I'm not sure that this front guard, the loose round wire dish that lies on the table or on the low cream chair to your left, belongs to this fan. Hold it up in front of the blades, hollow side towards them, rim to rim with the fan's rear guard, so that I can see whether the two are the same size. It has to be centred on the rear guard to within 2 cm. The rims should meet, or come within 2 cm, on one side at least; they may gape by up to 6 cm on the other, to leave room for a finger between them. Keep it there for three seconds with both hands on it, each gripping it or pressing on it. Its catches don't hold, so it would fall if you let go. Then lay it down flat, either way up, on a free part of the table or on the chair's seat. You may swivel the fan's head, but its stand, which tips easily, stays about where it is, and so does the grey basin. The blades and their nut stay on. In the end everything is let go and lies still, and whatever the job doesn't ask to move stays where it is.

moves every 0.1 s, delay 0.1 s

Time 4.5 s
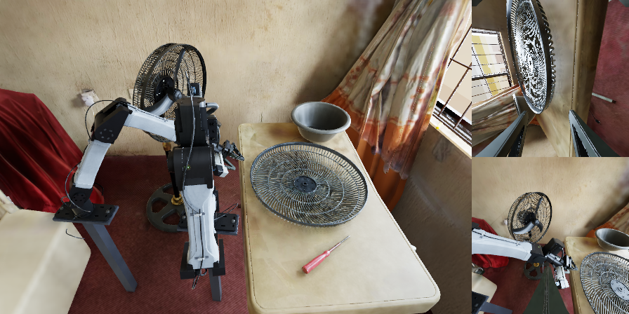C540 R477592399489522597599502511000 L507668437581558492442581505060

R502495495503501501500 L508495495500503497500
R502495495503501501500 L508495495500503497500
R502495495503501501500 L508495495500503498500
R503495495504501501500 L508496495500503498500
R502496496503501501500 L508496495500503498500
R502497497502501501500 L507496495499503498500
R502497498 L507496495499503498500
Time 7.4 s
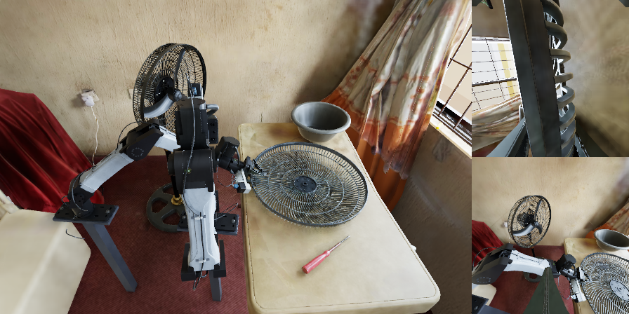C540 R478591398490519598599502510000 L532681430590541486459591506046

L508506504500497501500
L503504505500496501500
L500505504500497502460
L500505504500497502460
L501503504500497501470
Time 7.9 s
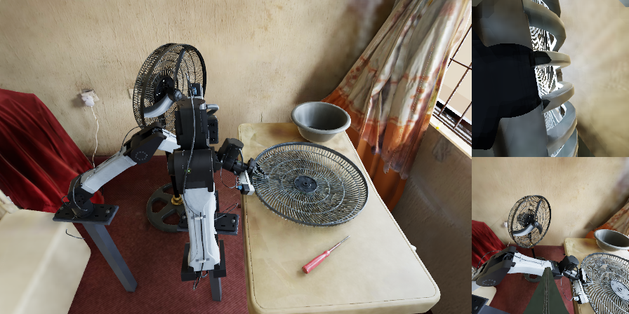C540 R478591398490519598599502510000 L534683430590542486458591505030

L501498504500497500471
L501498504500497500471
L501498504
L499499504502497507490
L496500505503497514490
L494501505504498519490
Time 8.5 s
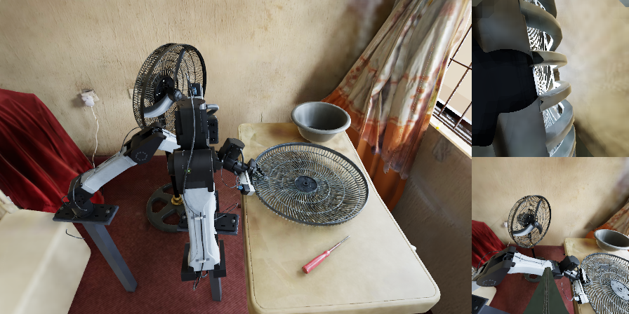C540 R478591398490519598599502510000 L534684430587547487453588504028

L493501506506499520474
L500489506506500510476
L506479506505500500478
L507456503502500494478
L509428501501500490478
